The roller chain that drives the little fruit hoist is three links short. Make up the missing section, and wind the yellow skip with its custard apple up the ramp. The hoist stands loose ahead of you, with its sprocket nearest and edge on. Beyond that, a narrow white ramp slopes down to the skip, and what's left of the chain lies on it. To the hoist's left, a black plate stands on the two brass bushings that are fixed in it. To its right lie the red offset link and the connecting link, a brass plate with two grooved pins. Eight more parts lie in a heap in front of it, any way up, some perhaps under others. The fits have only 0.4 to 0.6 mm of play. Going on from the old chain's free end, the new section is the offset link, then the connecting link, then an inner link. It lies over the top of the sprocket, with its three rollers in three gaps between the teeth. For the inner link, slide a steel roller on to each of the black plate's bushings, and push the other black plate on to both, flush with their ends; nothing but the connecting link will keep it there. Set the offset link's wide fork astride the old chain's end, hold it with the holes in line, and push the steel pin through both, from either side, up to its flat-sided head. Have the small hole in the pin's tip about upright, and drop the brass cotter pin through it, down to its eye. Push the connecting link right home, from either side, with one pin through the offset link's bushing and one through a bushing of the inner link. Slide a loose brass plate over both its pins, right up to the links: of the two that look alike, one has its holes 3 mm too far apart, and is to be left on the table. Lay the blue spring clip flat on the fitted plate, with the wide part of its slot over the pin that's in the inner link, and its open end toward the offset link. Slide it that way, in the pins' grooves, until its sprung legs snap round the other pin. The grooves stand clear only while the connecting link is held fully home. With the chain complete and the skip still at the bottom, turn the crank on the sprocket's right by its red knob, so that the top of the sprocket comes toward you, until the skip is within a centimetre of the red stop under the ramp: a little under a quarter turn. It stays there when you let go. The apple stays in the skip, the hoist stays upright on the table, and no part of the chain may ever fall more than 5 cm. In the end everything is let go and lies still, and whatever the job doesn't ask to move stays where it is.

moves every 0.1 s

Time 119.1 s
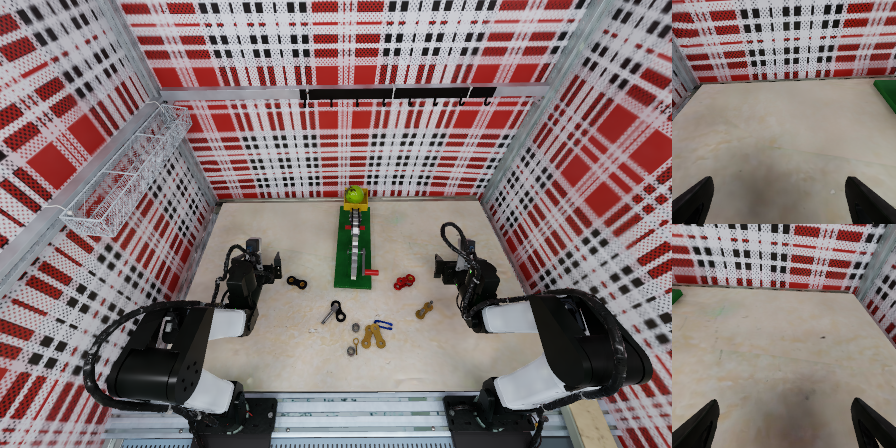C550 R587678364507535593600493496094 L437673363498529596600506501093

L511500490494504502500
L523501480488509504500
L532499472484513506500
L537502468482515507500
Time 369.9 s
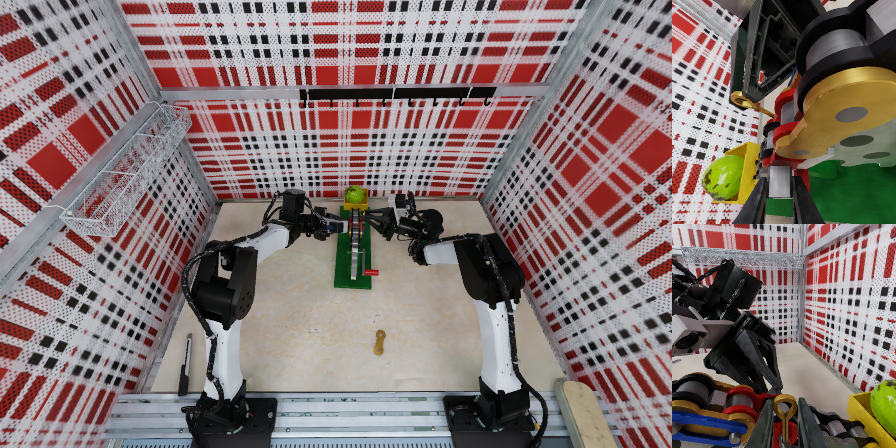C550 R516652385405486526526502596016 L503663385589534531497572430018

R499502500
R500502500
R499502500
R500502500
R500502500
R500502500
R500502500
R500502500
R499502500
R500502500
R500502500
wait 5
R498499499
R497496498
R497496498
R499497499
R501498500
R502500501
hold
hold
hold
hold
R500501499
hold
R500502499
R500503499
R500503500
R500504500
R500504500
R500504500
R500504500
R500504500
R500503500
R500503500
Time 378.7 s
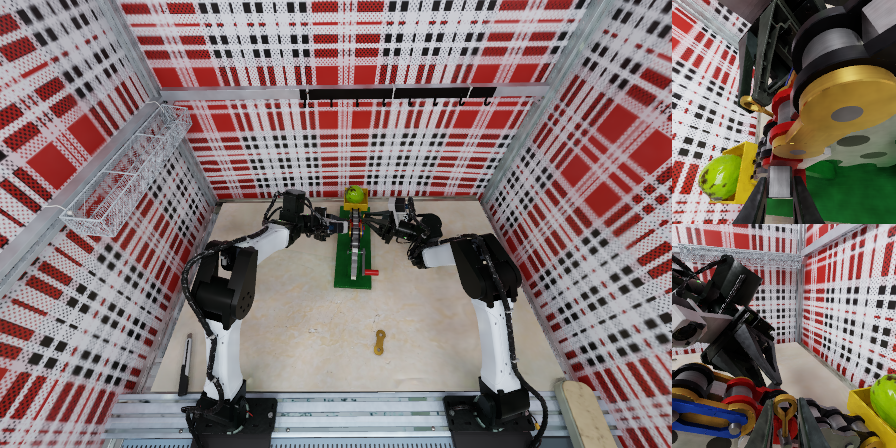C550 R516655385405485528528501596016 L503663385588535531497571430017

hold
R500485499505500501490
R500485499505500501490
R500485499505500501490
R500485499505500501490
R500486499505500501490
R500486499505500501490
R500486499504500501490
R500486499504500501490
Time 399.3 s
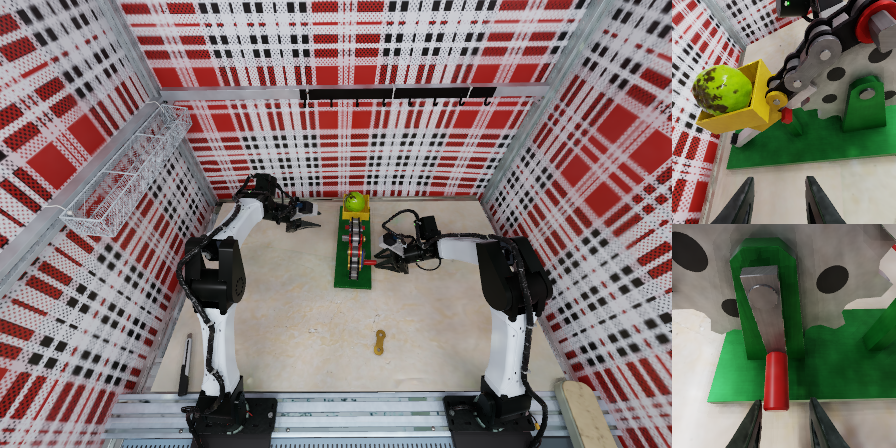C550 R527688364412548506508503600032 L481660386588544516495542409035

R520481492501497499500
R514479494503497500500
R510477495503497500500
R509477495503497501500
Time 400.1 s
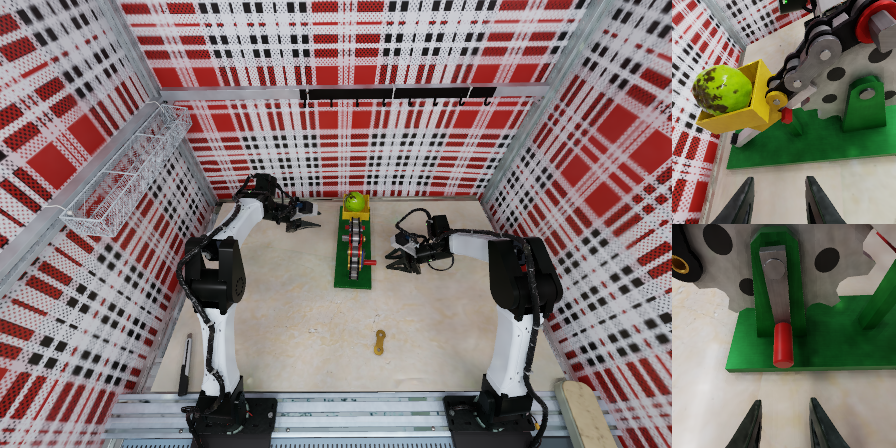C550 R535686362412548504507505600032 L481660386588544516495542409035

R508478496503498500500
R506480496503498500500
R503481497504498500500
R500481498504498501500
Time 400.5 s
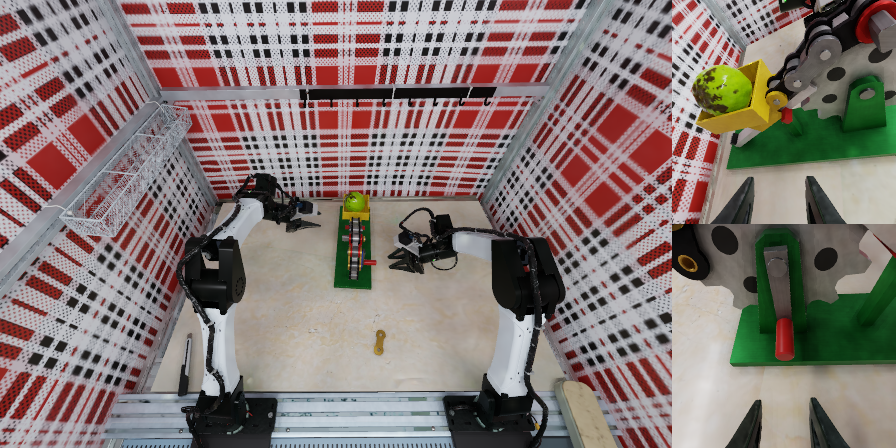C550 R537685362413548503506505600032 L481660386588544516495542409035

R499482498504498501500
R499482498504499500500
R500482499504499500500
R500484499503499500500
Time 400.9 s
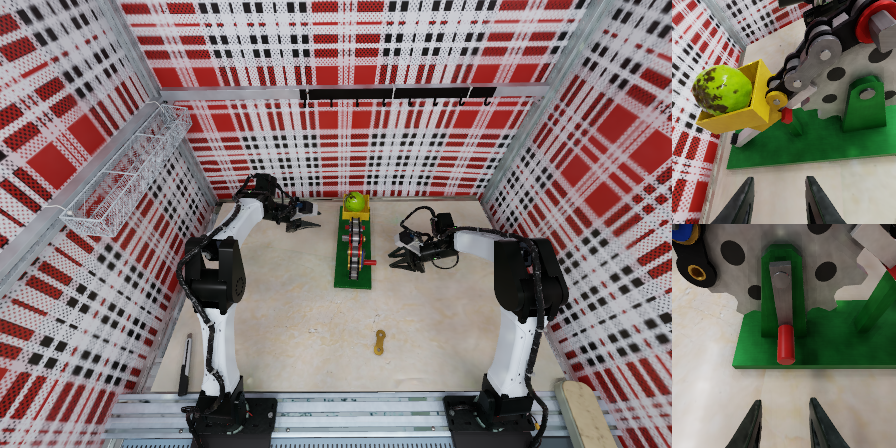C550 R537682362412548504505502600032 L481660386588544516495542409035

R500491499
hold
R500502498
R500502499
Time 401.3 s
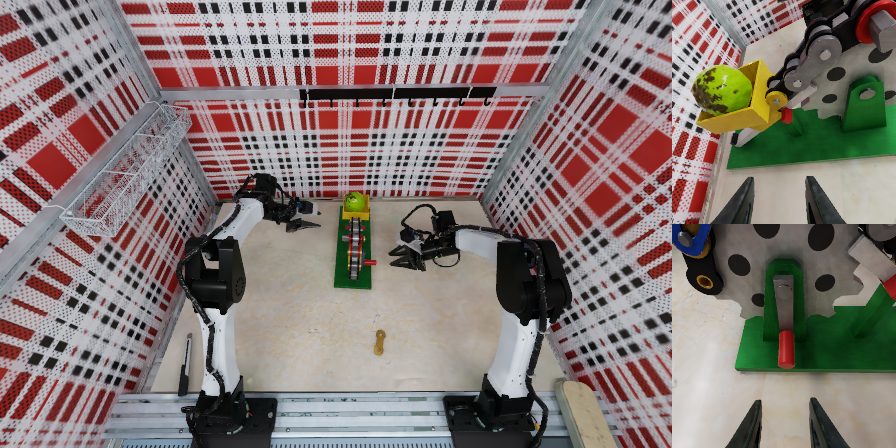C550 R537680361412548503505501600032 L481660386588544516495542409035

R500502500
hold
hold
hold
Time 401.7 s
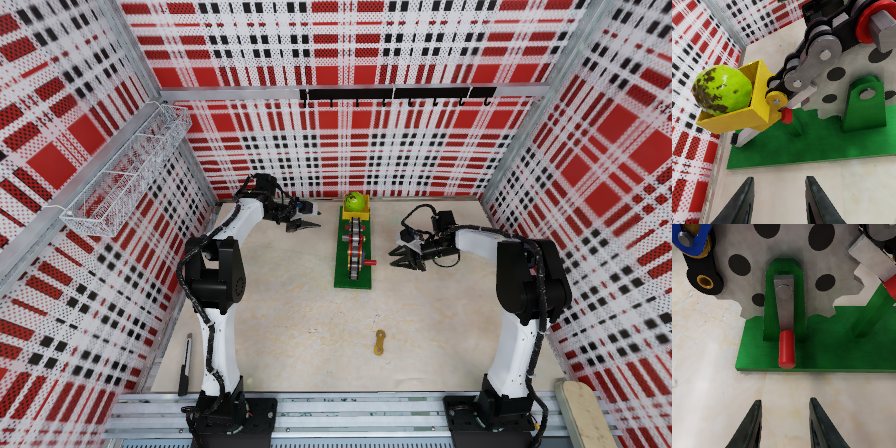C550 R537680361412548503505502600032 L481660386588544516495542409035

hold
hold
hold
hold
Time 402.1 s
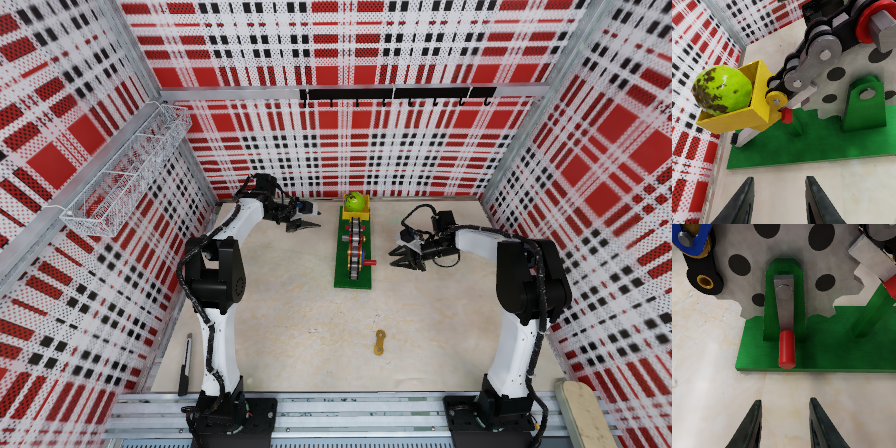C550 R537680361412548503505502600032 L481660386588544516495542409035

hold
hold
hold
hold
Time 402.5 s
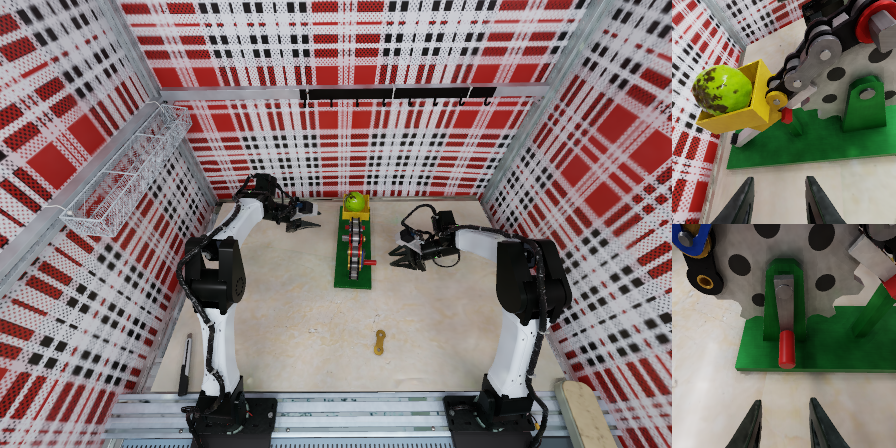C550 R537680361412548503505502600032 L481660386588544516495542409035

hold
hold
hold
hold
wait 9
done
